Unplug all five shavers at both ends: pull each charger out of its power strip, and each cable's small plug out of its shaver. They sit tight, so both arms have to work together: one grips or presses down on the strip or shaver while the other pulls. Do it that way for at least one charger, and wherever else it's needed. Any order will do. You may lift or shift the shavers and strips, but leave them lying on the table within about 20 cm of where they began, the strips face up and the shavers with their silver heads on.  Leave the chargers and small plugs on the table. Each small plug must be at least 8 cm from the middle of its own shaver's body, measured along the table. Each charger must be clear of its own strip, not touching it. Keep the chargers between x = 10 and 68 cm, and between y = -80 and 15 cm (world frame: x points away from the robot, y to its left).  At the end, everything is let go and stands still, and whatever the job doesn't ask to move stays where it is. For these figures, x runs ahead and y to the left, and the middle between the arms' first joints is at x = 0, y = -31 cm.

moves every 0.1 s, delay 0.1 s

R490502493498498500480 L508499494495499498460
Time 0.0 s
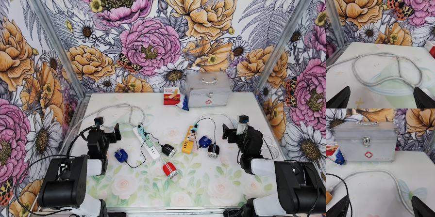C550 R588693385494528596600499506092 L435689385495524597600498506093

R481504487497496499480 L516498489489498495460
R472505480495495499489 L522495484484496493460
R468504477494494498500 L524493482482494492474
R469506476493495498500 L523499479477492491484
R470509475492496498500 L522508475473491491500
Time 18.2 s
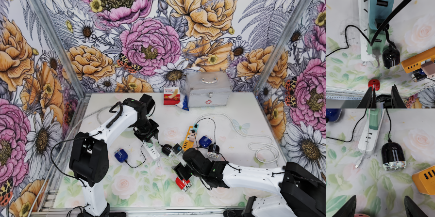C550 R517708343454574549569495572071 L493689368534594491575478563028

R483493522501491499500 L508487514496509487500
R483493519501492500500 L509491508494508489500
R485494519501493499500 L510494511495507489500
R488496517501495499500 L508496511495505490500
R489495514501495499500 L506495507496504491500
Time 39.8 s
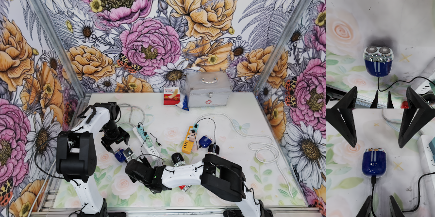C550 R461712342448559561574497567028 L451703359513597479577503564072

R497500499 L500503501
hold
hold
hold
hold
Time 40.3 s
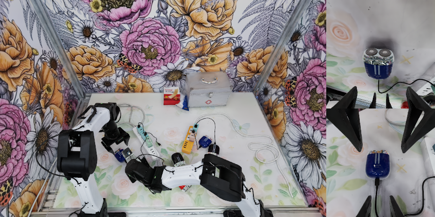C550 R460712342446559560573498568028 L451704359514597478577503564072

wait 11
R495508504 L498513498
R488515507500501499500 L496526497
R483518511 L496534495
R482515514 L496535497501501500500
R486507514 L498528501
R488502512501501503500 L499522504503501500500
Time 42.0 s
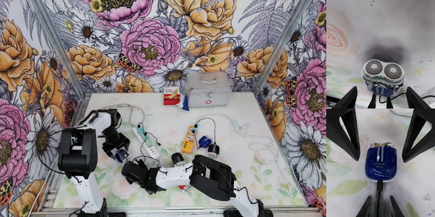C550 R456721343448561560573496568028 L450715357514596477577504564072

R491498512501501503500 L499515504
R493497512501501503500 L499512503
R495496511 L499508500
R497496510 L499505499
R498496508 L499503498
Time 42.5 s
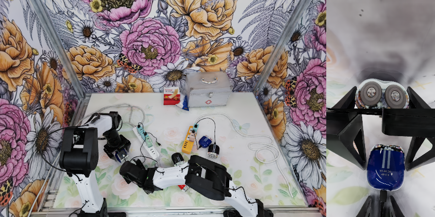C550 R454722344447560560573496568028 L450719358514597479577503564072

R499496508 L499502497
R499496508500501502472 L499502497500501500460
R499496508500501502472 L499502497500501500460
R498496506500500502490 L500501499500500500460
R497496505500500502492 L500501498500500500460
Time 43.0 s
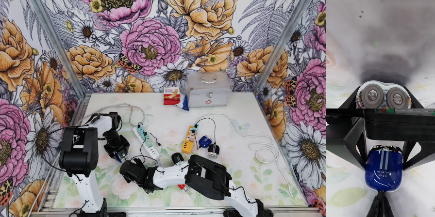C550 R454722345448560561574496567009 L450719358514597479577503563059

R497496505500500502492 L500501498500500500460
R498496505500500502492
R499495503 L496500503
R501495501 L492499508
R503495499 L488499513
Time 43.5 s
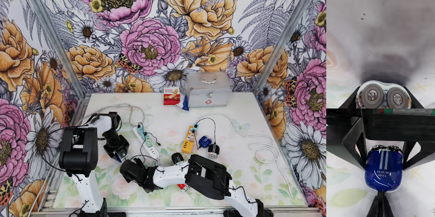C550 R454722345447560559573498568009 L449719358515597479577502564059

R505494496 L485498518
R507494494 L481497521
R509494492 L477496525503501503490
R509495491 L478497524505501504490
R512496490501502497492 L477497526507501505490
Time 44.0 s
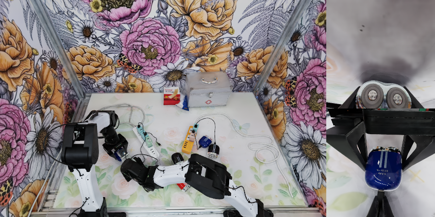C550 R453721346444558560573500568008 L448719359520593471577503564059

R514497489501502496492 L475497528508501507490
R515498489500502496492 L473497530509501507490
R516499489500502495492 L474498529509501508490
R513493489501502497492 L479496522507501506490
R512491489501502497492 L489496513503502504490
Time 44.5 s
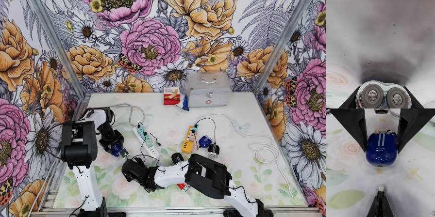C550 R454722346445558560574499568008 L441719366516596478576502565059

R512491488 L492496511501502502490
R511491488 L492495512
R510491488 L492495508
R509491489 L494495504
R509491490 L496495501
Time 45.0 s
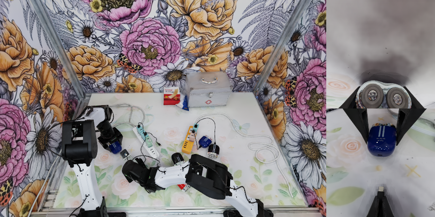C550 R455722345446559561574498567008 L440719369516596479577502563059

R509491490 L497495501
R506491492 L497495501
R502492496 L497495501
R502496499 L498496501
R502501501 L498497500
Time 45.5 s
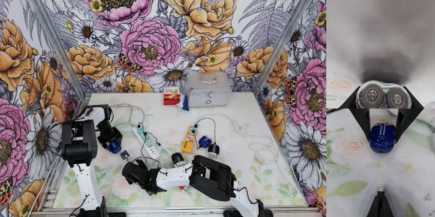C550 R457719343447559561574497567008 L439718370515597479578502563059

R502502501
hold
hold
hold
hold
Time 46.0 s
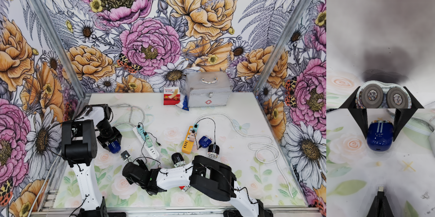C550 R458720343448559561575497567008 L439718370514596478578503563059

R500496501501495498492 L487495500501505500490
R500492501503491496492 L472490498501510500490
R500490500503489495492 L469490498501511500490
R499487501504486494492 L464489495500514500490
R500488502505485493492 L467490493499517500490
R501492502505485493492 L473492493498517500490
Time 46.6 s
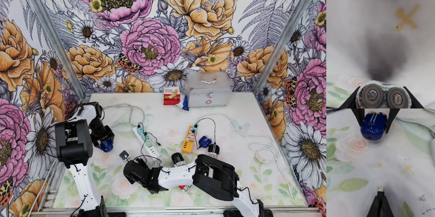C550 R458716343444559558567491573008 L427714370512597478584502554059

R500497501505484492492 L475494493498517500490
R499500500505484491492 L479497493498517500490
R499500500504485492492 L481498494499517500490
R499500499503488494492 L487499496499512500490
R499502499502491497492 L494503498500508500490
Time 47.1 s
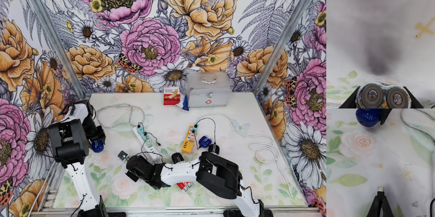C550 R459715343442562553555482582008 L419712367508597476592502539059

R499506499501494498492 L499507499500505500490
R498508500501496499492 L501510499
R497505501501497500492 L501510499
R496508501500497501492 L501512499
R497511501500497501492 L501513499
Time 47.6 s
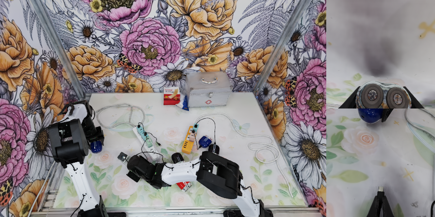C550 R459716343441562552552480583008 L418714367507597475594502535059

R497512501 L501513500
R497513502 L501512500
R497514502 L501511500
R498515502500498499520 L501509500500500500514
R498516501500498498520 L501507499500500500514
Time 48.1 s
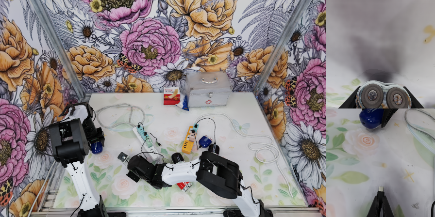C550 R459716343440561552552481583011 L418716367507597475594502535059

R499516501500498498516 L501506499500500500513
R499516501500498498500 L501505499
R499516501500498498500 L501505500
R499517502500498498500 L501505500
R500515501499498498500 L501504500
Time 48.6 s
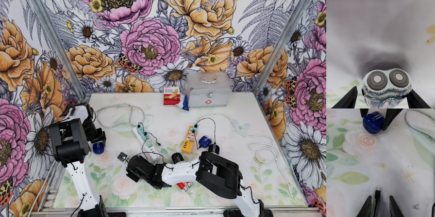C550 R459717343440561552552481583027 L418717367507596475594502535072

R500511501 L501503500
R499503501
hold
hold
hold
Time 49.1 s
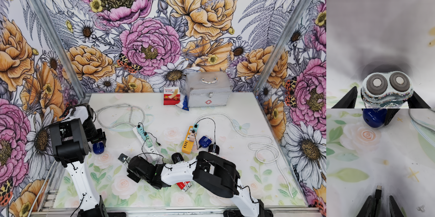C550 R459720343440562550550481584027 L418718367507597475594502535072

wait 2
R504493497 L500491500
R508487493 L500483500
R514479489 L500471500
R517466485 L500460501
R520459487505496497500 L511455500503499501500
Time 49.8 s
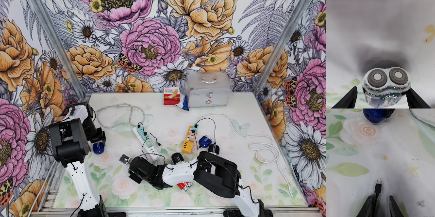C550 R463720342441564549550480584027 L418714368508596475594502535072

R520457491510491494500 L522453498505498502500
R514468493509492494500 L520461496505497502500
R516478497510491491500 L528463498506496502500
R518484499511490489500 L532467497506495502500
R520485500511489488500 L534471497506494502500
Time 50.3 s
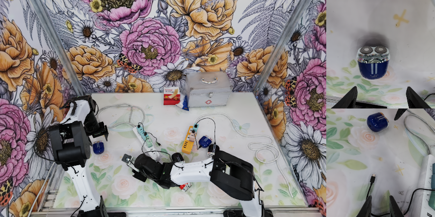C550 R468711340440563550540469586027 L425703368505598479593503536072

R519481504511489489500 L540471497506494502500
R518479508511489490500 L541471498507493501500
R519480508511488490500 L543472498508492501500
R515485504508491492500 L531477497506493500500
R515487504508490492472 L531478498506493501471
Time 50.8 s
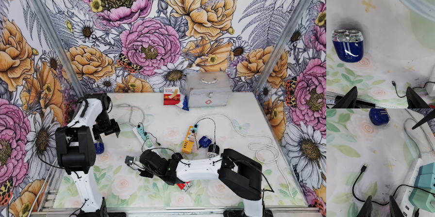C550 R474707345442564551524454585027 L441697369501599485592504538072

R515488505509489491472 L534479500507493501471
R518488508510488490490 L540477500508492502485
R515486506508491493500 L533477501508494501500
R514487506508490493500 L531477503510493501500
R514489506508489492500 L532477506511492502500
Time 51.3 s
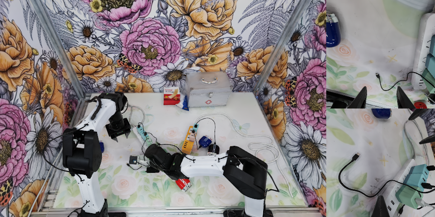C550 R479706349443565551510444582000 L455695367500599487591505542044

R516490509509488490500 L538475508512492502500
R514490507507491493500 L532475508511494502500
R513491507508490493500 L532476509512493501500
R513493507508488492500 L532479509511492502500
R514494509509488492500 L535481509511492503500
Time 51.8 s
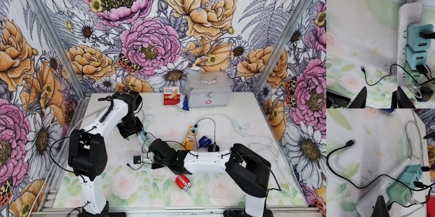C550 R484706355445566550494436577000 L468691368497600495588505546044

R512492507507490494500 L530483508509494502500
R510493504507490495500 L525489507507494502500
R506492503506490496500 L518493506505493502500
R506493503506491497500 L516493506505494503500
R505492503505493498500 L516492505505495502500
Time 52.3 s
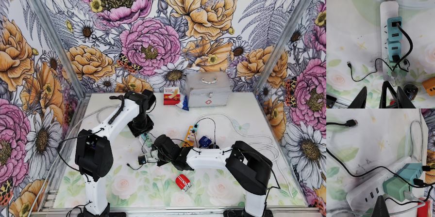C550 R488708359445568550480432571000 L480688370495600502587503550044

R504493502504494498500 L514492504505496502500
R503493501503495499500 L510492503504496502500
R503494501503495499500 L508492504504497502500
R504494501503496499500 L508492504503497502500
R504495500503496499500 L508492503503497501500
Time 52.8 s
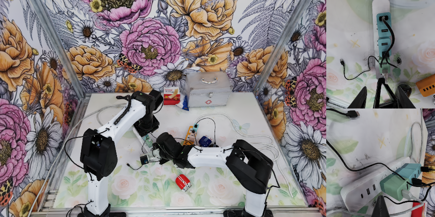C550 R489708361445567549474430567000 L485687371494600504585503552044

R504496500502496499500 L508493502503498501500
R503496499501497500500 L504493501503498501500
R502495498 L502493502503498501500
R501495497 L500493503502498501500
R501495497 L500493503
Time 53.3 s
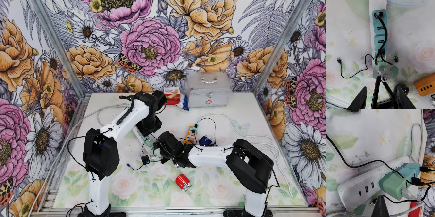C550 R490708362444567549472429565000 L487687371493600505585503553044

R501495497 L500493503
R501495497 L500493502
R501494498 L500494501
R500493499 L500496501
R500494500
